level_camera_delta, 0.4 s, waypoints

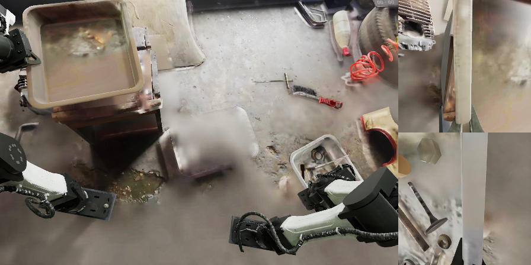R 514 914 46, 34 94 -8, -85 27 -44, 6. L -365 589 367, 22 92 32, 91 -32 27, 6. Camera 1057, 9 95 30, 100 -10 0

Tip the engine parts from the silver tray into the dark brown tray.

R535474510504505481494 L507489506506502496494
